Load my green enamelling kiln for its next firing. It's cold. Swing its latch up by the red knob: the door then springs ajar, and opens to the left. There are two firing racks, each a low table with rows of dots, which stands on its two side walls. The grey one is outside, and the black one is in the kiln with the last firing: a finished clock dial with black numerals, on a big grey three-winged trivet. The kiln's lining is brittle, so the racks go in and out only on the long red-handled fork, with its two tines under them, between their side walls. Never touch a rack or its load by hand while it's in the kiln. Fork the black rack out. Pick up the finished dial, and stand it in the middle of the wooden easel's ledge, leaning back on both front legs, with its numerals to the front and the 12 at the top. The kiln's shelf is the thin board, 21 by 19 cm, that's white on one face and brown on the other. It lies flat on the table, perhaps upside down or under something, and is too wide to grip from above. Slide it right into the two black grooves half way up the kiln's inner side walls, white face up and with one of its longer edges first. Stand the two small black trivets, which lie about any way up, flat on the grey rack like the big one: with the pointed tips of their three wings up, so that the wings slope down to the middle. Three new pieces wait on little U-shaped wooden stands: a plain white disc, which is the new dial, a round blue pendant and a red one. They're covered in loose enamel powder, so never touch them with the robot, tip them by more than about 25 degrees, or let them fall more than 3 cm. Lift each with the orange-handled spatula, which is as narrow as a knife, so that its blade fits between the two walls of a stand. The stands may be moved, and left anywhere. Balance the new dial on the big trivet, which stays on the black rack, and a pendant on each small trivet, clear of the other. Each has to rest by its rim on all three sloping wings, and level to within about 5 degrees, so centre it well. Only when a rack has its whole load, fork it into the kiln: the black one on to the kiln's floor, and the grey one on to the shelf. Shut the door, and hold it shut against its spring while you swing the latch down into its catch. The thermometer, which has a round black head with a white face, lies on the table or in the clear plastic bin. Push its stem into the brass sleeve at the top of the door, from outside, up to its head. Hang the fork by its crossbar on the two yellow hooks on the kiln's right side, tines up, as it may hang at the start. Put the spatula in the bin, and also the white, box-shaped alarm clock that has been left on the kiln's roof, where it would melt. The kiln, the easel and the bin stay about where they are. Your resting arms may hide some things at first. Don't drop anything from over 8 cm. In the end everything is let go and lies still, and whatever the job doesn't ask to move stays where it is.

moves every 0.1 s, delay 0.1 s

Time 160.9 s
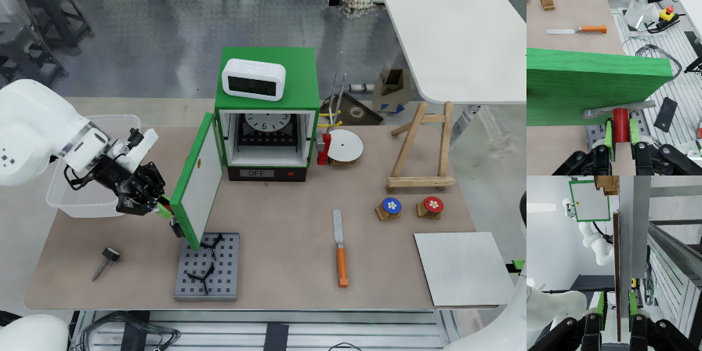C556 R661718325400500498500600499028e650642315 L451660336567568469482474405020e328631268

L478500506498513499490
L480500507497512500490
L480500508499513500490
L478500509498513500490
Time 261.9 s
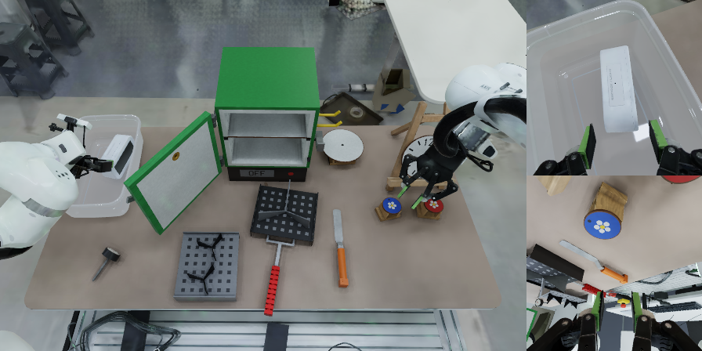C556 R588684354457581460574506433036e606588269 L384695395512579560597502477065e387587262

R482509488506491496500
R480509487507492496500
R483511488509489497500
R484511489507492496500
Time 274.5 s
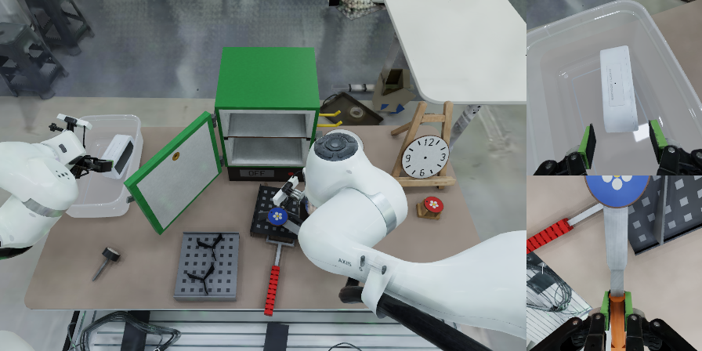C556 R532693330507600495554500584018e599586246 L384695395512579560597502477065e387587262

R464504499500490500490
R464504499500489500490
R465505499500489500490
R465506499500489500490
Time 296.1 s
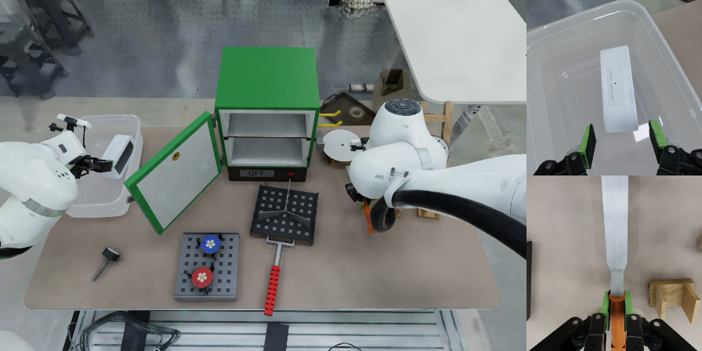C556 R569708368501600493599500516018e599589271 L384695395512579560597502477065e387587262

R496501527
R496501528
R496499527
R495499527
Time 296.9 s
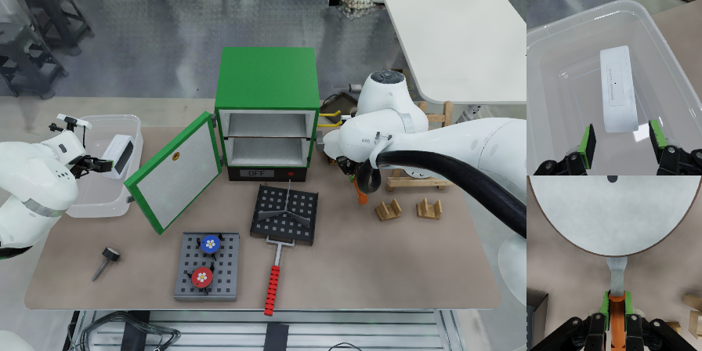C556 R566709389501600492599500516018e598595288 L384695395512579560597502477065e387587262

R499494503
R499493501
R500491499
R501487499
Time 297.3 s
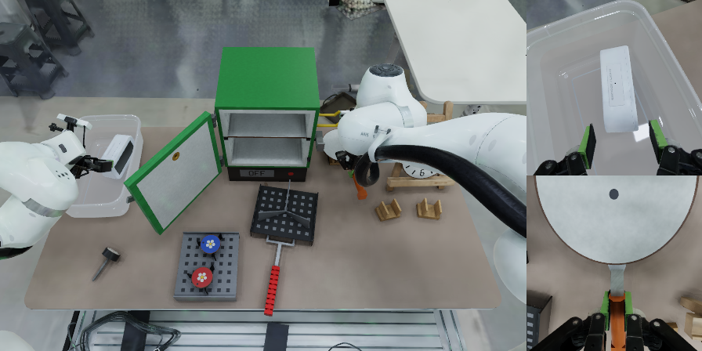C556 R566706390502600492599500516018e597595288 L384695395512579560597502477065e387587262

R502485488
R502486477500501500490
R502490467
R502493464501501500490
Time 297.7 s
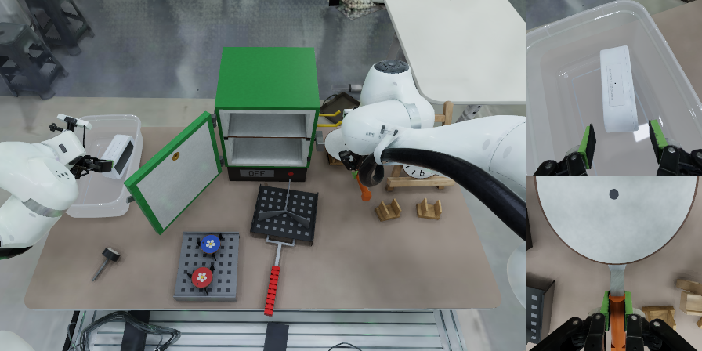C556 R567700382502600492599499515018e598592280 L384695395512579560597502477065e387587262

R502496468
R500496468501502501490
R498494467
R497494467
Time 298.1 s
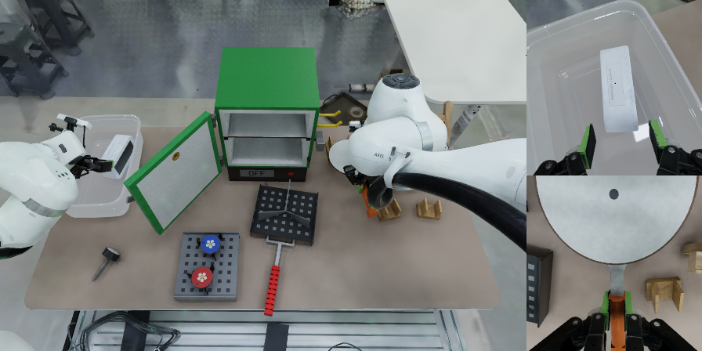C556 R567698368502600493599499513018e599588267 L384695395512579560597502477065e387587262

R494494467500501501490
R492494467500502501490
R493495467
R488494468500502500490
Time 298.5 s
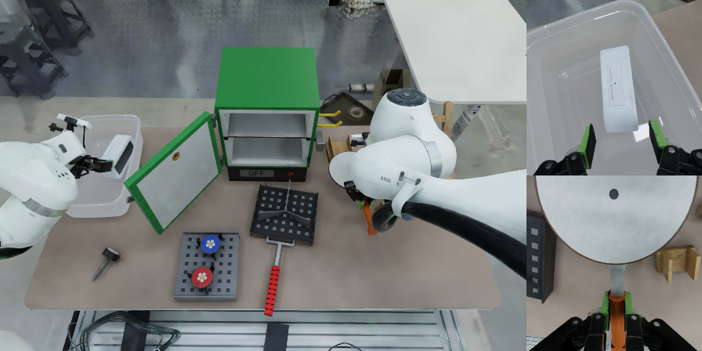C556 R565695357502600493599499512018e601586256 L384695395512579560597502477065e387587262

R483495469
R481495472
R478496476500502501490
R474497479
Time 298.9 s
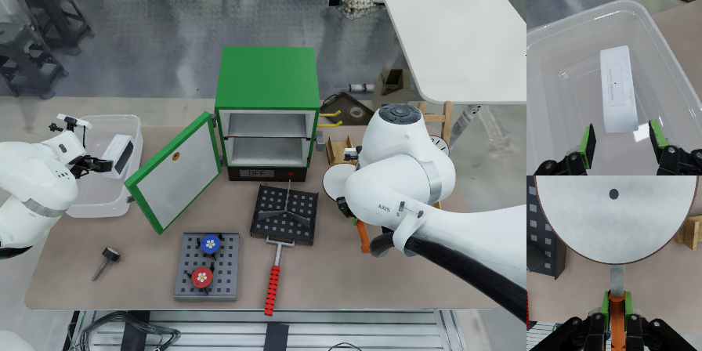C556 R557693343502600493600499509018e602586246 L384695395512579560597502477065e387587262

R471498482
R470498484500502500490
R469498487
R468499487
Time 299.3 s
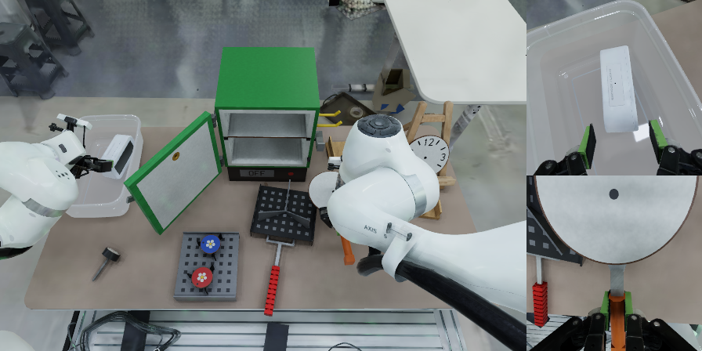C556 R545692337502600493600499507018e601586244 L384695395512579560597502477065e387587262

R467500491
R466500494500502501490
R466500495
R468502497
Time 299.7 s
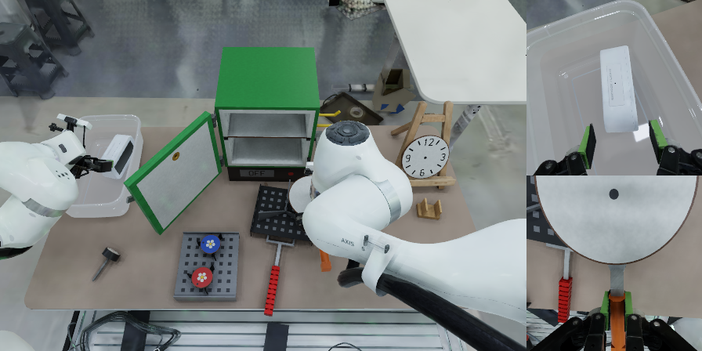C556 R531692333501600493600499506018e598586247 L384695395512579560597502477065e387587262

R471502499
R474502501
R482501501
R487502501
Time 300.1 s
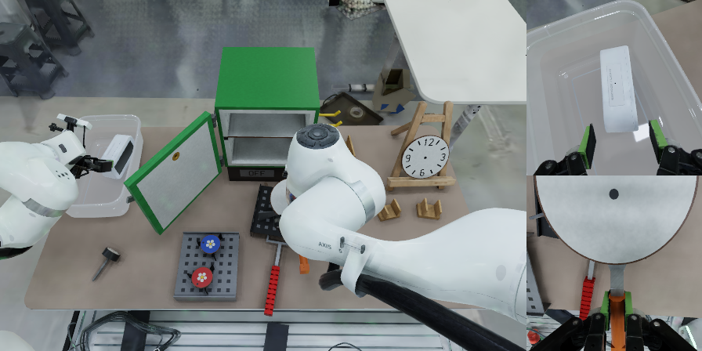C556 R521692333501600493600500506018e596586253 L384695395512579560597502477065e387587262

R489504500500501500490
R489506500
R491505501
R495502501
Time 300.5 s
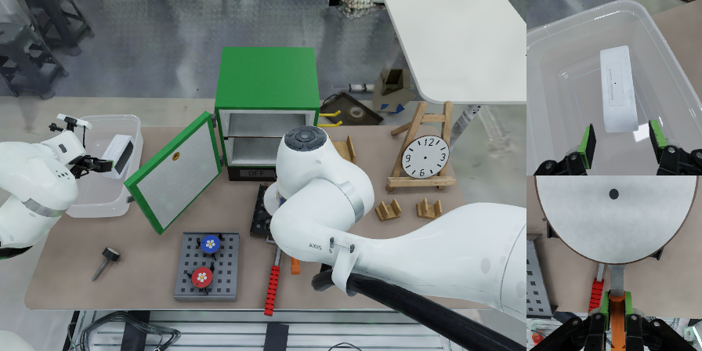C556 R517694333501600493600499505018e594587256 L384695395512579560597502477065e387587262

R497503500
R499506500
R499509500
R499509501
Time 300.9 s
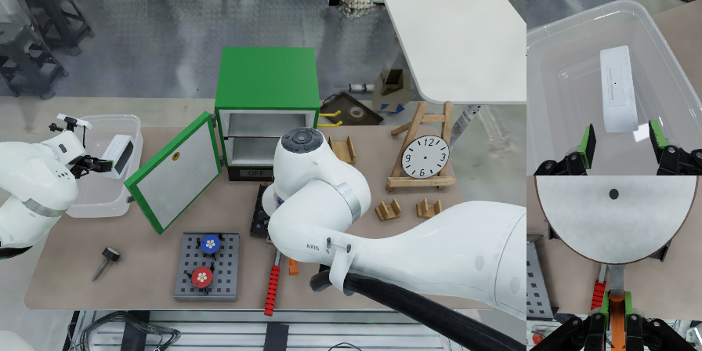C556 R517696333501600493600499505018e594587257 L384695395512579560597502477065e387587262

R499504501
hold
hold
hold
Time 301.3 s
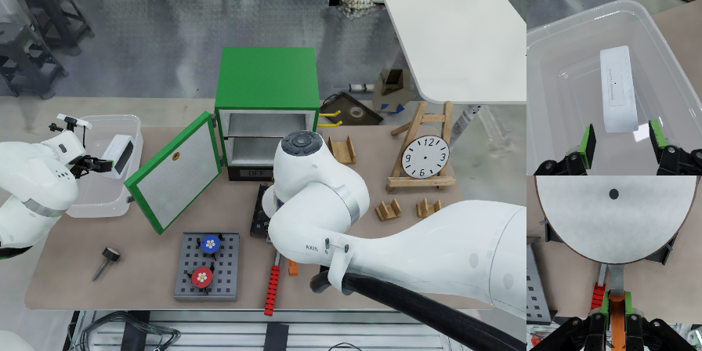C556 R516697333501600493600500505018e593587258 L384695395512579560597502477065e387587262

R499502500
R499505500
R499507500
R500508500
R500506500
R500505500
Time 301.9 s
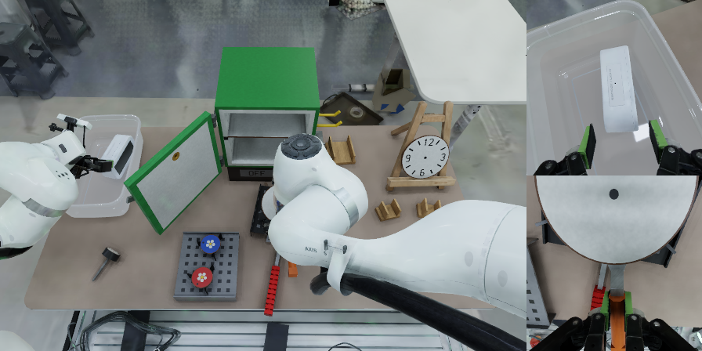C556 R517700333501600493600499505018e593587259 L384695395512579560597502477065e387587262

R499503500
R499502500
hold
hold
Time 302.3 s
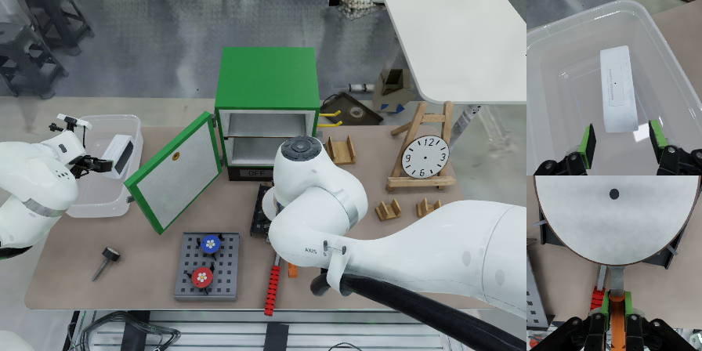C556 R516700333501600493600500505018e593587258 L384695395512579560597502477065e387587262

R500503495
R500504491
R501502479
R502499471
R503498464
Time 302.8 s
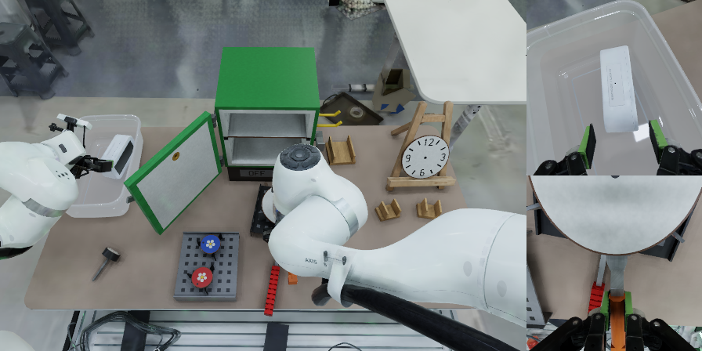C556 R517701326501600493600499505018e594587255 L384695395512579560597502477065e387587262

R503500464
R501501478
R501500478
R502500472
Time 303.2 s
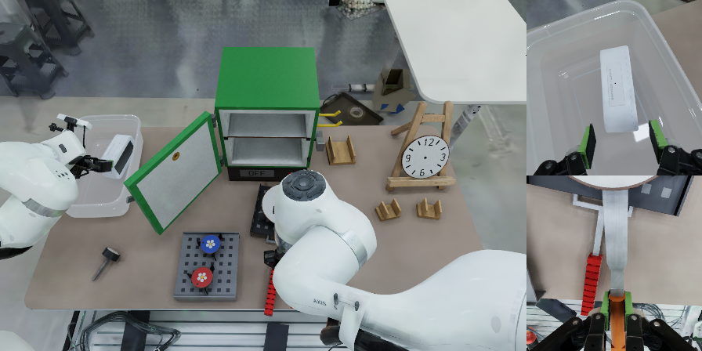C556 R517702315501600493600499505018e598587245 L384695395512579560597502477065e387587262

R502499475
R515498483
R527499489
R525500490
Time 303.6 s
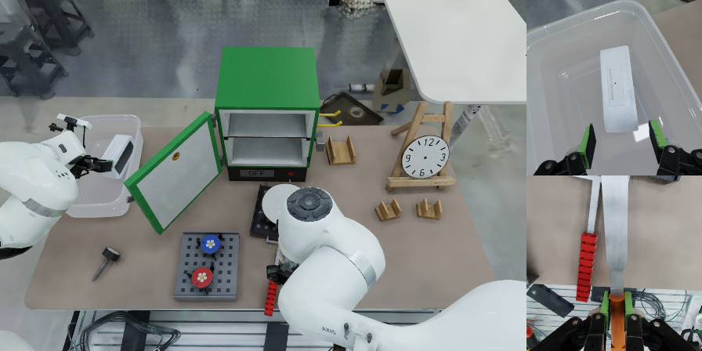C556 R523702307502600493600499505018e602587237 L384695395512579560597502477065e387587262

R523498495500501501490
R528500502
R538502506
R523500502
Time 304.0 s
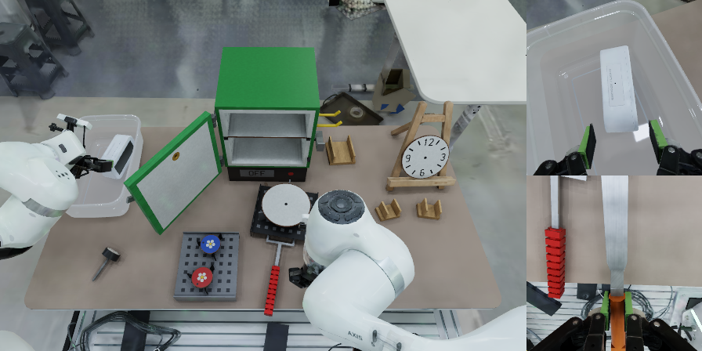C556 R535702307501600493600499503018e607589230 L384695395512579560597502477065e387587262

R520500505
R524502512
R535503518499501500490
R522501510
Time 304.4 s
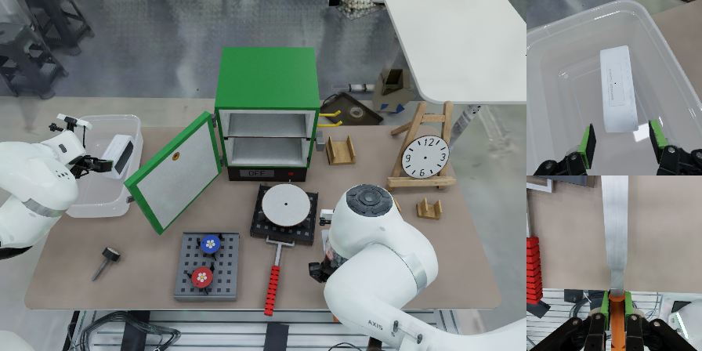C556 R545702311501600493600500503018e609590227 L384695395512579560597502477065e387587262

R515502514
R517503522
R523505531500501500490
R513503519
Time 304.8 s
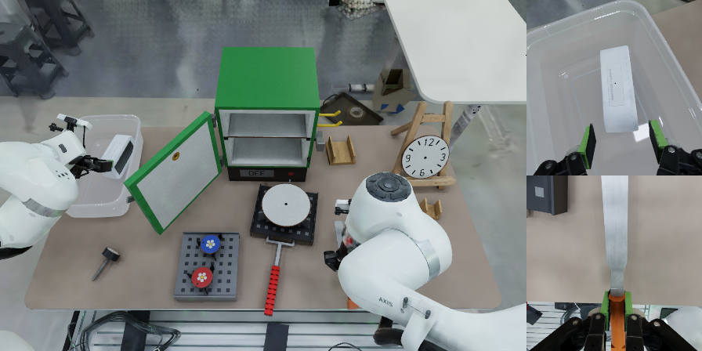C556 R553704320501600493600499502018e608589229 L384695395512579560597502477065e387587262

R505503519
R504503527
R507506538499501500490
R504504525
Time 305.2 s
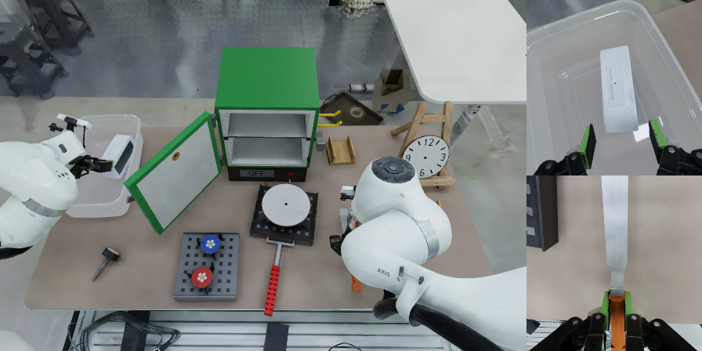C556 R556706330501600493600499501018e605587237 L384695395512579560597502477065e387587262

R501502522
R502502526
R505506537
R503506524
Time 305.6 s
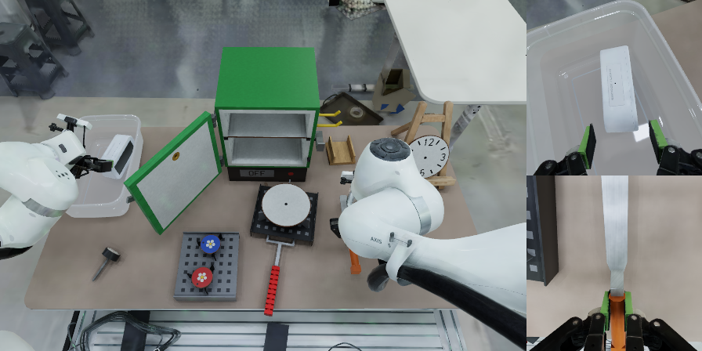C556 R557707342501600492600499501018e601586248 L384695395512579560597502477065e387587262

R500504521500501500490
R500504525
R501507531
R501509529
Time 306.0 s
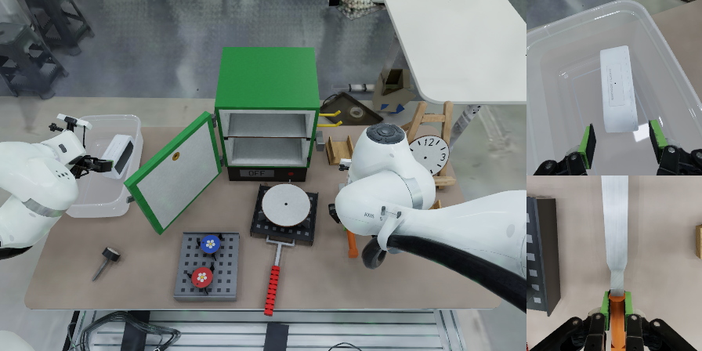C556 R557710352501600492600499499018e599587259 L384695395512579560597502477065e387587262

R499505523
R500503520
R501505517
R501506512
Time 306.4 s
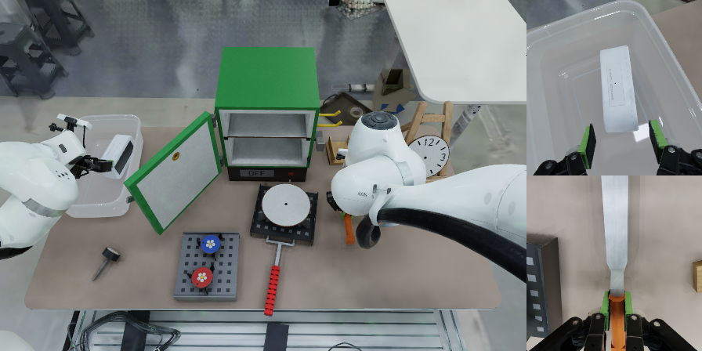C556 R557712361501600492600499499018e597588269 L384695395512579560597502477065e387587262

R500506508
R501506506
R501505505
R501505503
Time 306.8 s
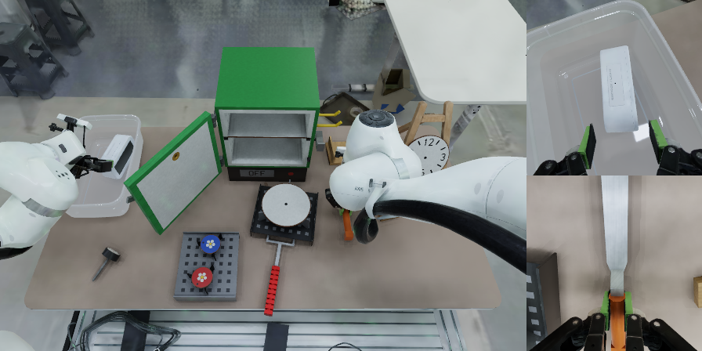C556 R557715363501600492600499500018e597589273 L384695395512579560597502477065e387587262

R500506501
R501507500
R501506500
R501503500
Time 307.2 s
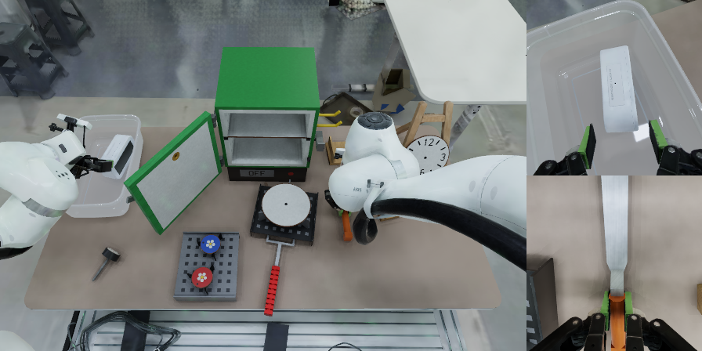C556 R557717363501600492600499500018e596590274 L384695395512579560597502477065e387587262

hold
hold
hold
R501500500500500501521
R500500500500500501521
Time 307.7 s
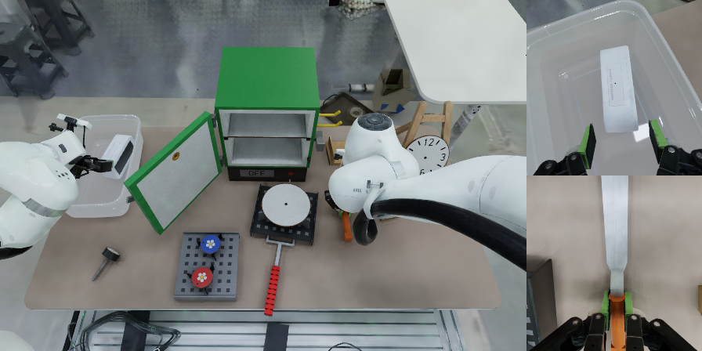C556 R557717363501600492600499500018e596590274 L384695395512579560597502477065e387587262

R500500500500500500521
R499499500500500500513
R500499500500500500505
hold
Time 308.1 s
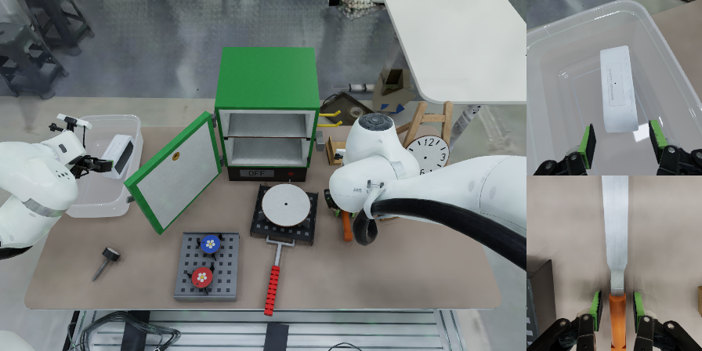C556 R557717363501600493600499500040e597589274 L384695395512579560597502477065e387587262

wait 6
R500492496
R500483492
R499474483501500499500
R498472476502501498500
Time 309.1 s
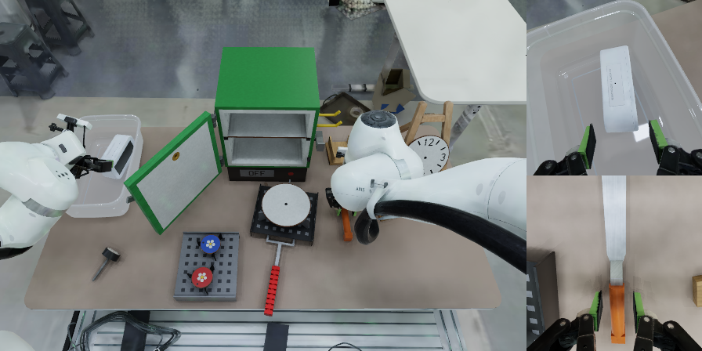C556 R557711360501600493600499500040e598588268 L384695395512579560597502477065e387587262

R496480470503502496500
R495486468504502495500
R494490468505502494500
R497493481504502496500
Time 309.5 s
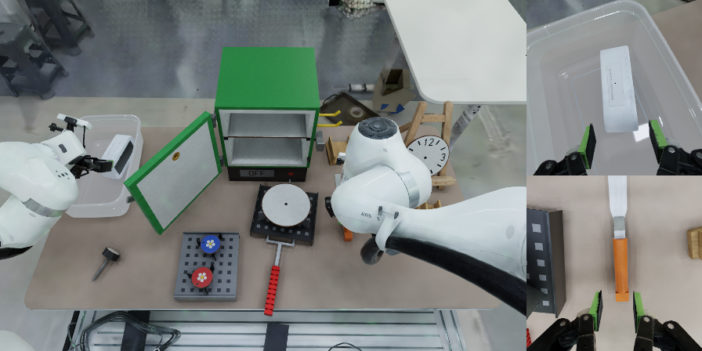C556 R555704348507600498600493496040e600586254 L384695395512579560597502477065e387587262

R493493482504502497500
R488494478505502497500
R482491469508502495500
R490493479506502496500
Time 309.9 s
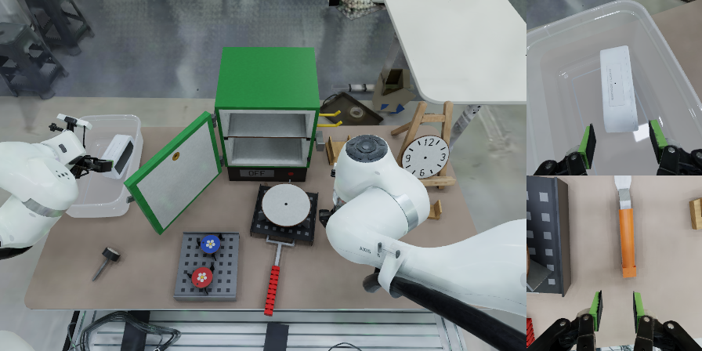C556 R550700338512599505599489493040e601586244 L384695395512579560597502477065e387587262

R489497484505502498500
R482499484506502499500
R473497475510502498500
R484497482507501498500
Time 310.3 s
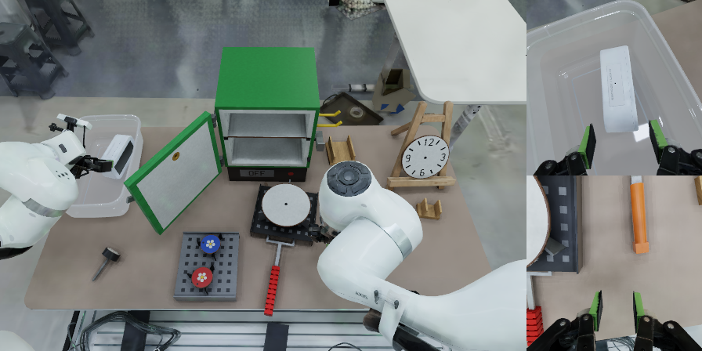C556 R542698329515598514598487488040e602588236 L384695395512579560597502477065e387587262

R484501489506501499500
R477503490507502501500
R467503481509501501500
R481501486506501500500
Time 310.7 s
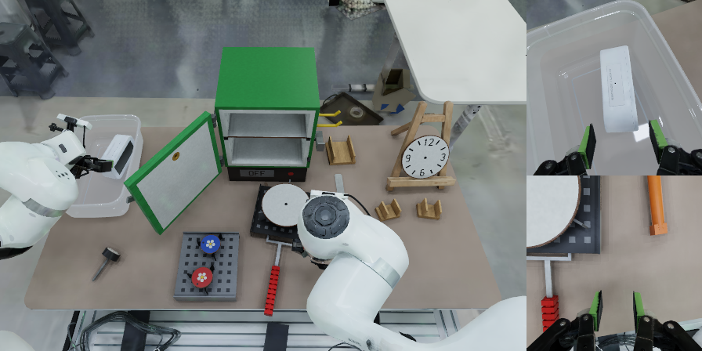C556 R533699323515596523598488486040e601589231 L384695395512579560597502477065e387587262

R482503493506501501500
R474506494507501502500
R464509488508501503500
R478506493505501502500
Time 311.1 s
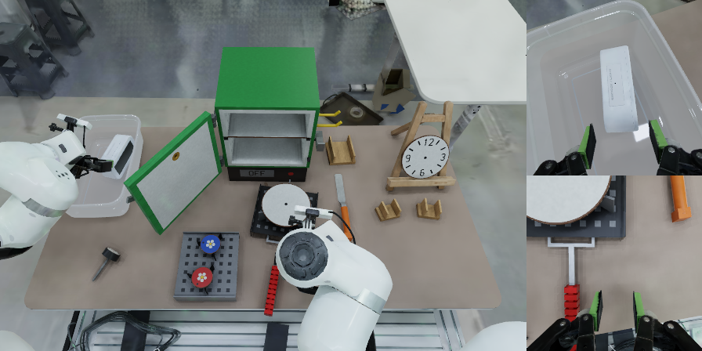C556 R522701318513594532598492483040e599589231 L384695395512579560597502477065e387587262

R482505500504500502500
R480507500504500502500
R476508497504500502500
R482506499503500502500
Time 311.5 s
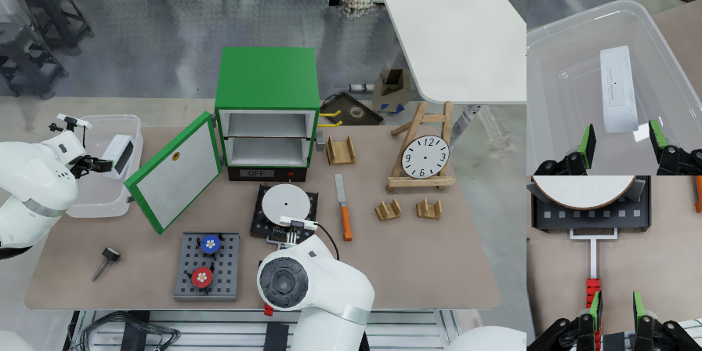C556 R515703317510592537598496482040e596589233 L384695395512579560597502477065e387587262

R487504501503500502500
R490504499
R491503499
R491502500501500501500
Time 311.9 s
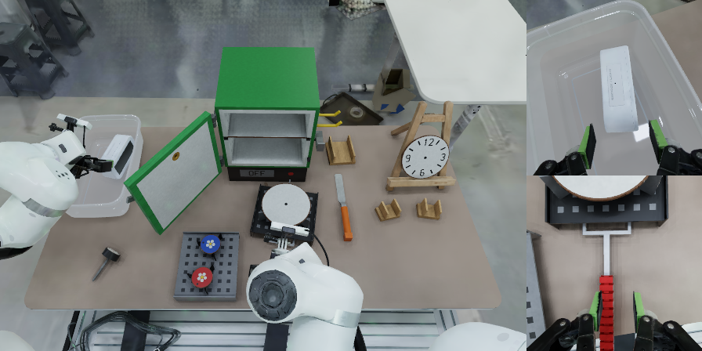C556 R511705317509592539598498482040e593588235 L384695395512579560597502477065e387587262

R492503500
R492503499502500501500
R492502500
R492502500502499501500
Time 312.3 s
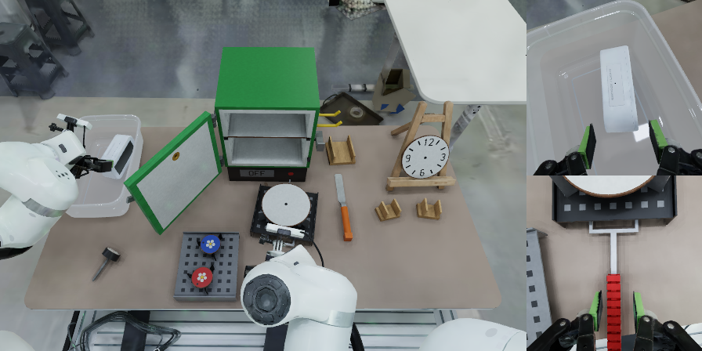C556 R508705317508591541598499481040e592588237 L384695395512579560597502477065e387587262

R495502501
R498501500
hold
hold
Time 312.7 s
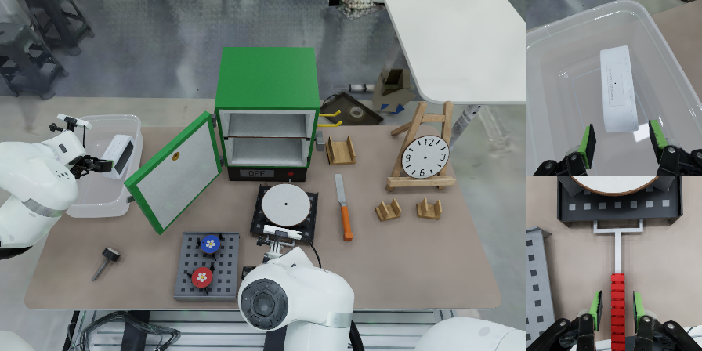C556 R507706317507591542598500482040e591588238 L384695395512579560597502477065e387587262

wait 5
R500506503
R500511505
R500515506
R500514507
R500512506
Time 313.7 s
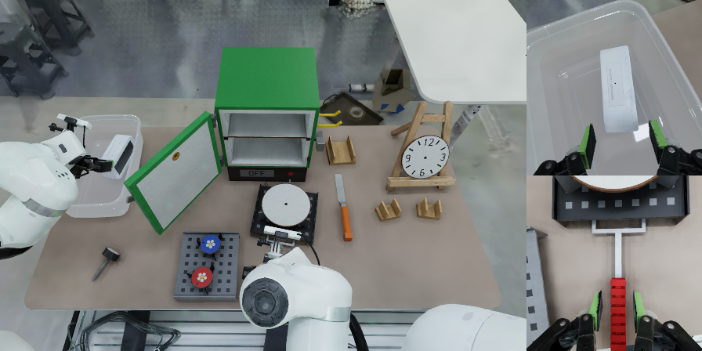C556 R507711319507591542598500482040e589588243 L384695395512579560597502477065e387587262

R500511505
R500508504
R499506504
R499506503
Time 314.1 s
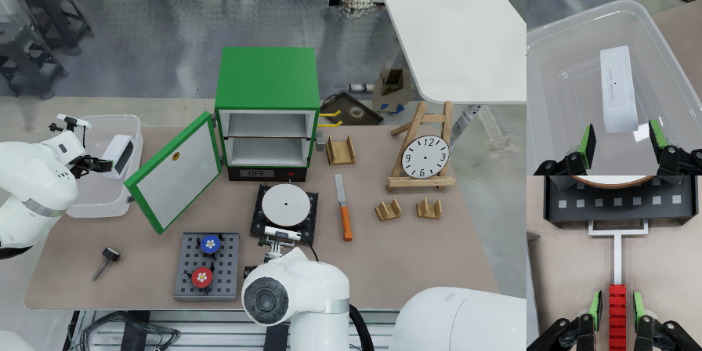C556 R507715320507591542598500482040e588588248 L384695395512579560597502477065e387587262

R500507503
R500506503
R500502502499500500460
R499500501499500500460
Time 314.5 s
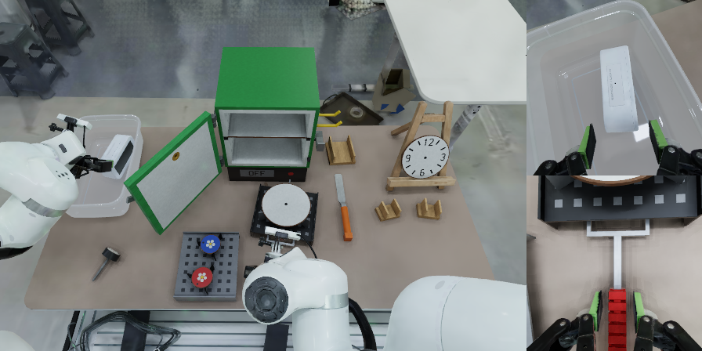C556 R508717321507591541598500482037e587588251 L384695395512579560597502477065e387587262

R499499501500500500463
R500500501500500500472
R500500500500500500478
R500500500500501500478
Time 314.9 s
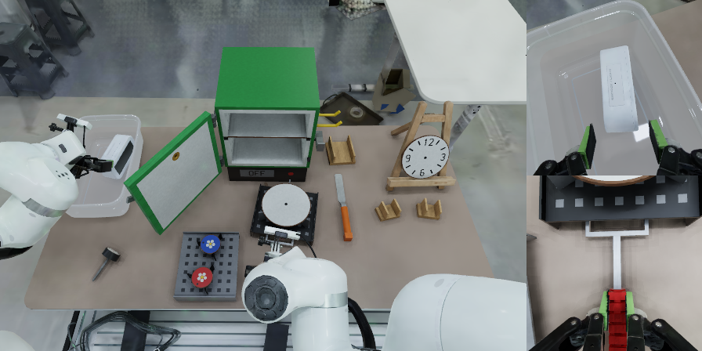C556 R507717321507591541598500482021e587588251 L384695395512579560597502477065e387587262

R501500500500501500478
hold
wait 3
R500498500
R500496500
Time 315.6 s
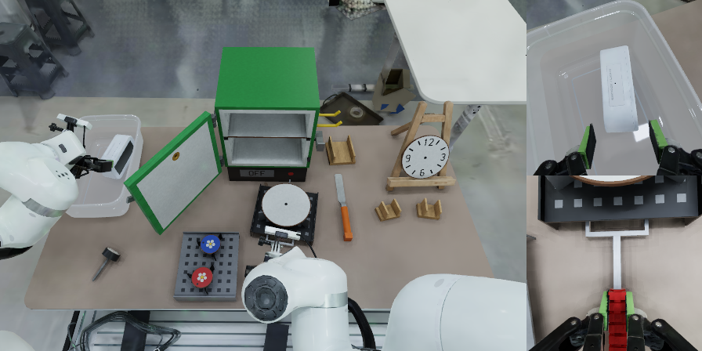C556 R507717321507591541598501482021e587588251 L384695395512579560597502477065e387587262

R500496501
R499497501
R499498501
R499498501
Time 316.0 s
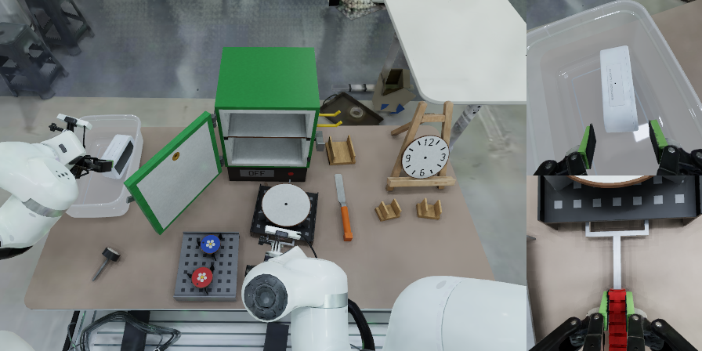C556 R508716321508591541598500481021e587588250 L384695395512579560597502477065e387587262

R499498501
R499498500
hold
hold
hold
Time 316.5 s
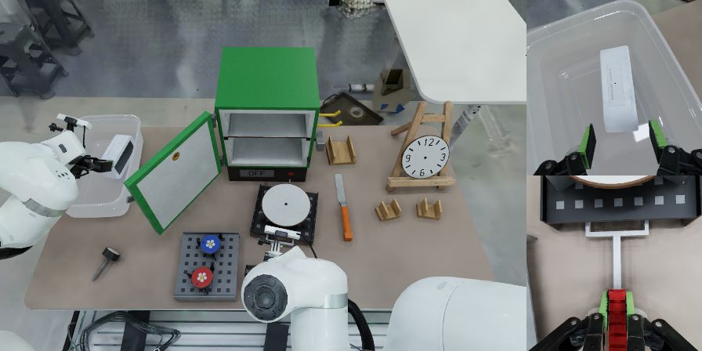C556 R507716321507591541598500482021e588588250 L384695395512579560597502477065e387587262

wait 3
R501497500
R501493499
R501491499
R501491498
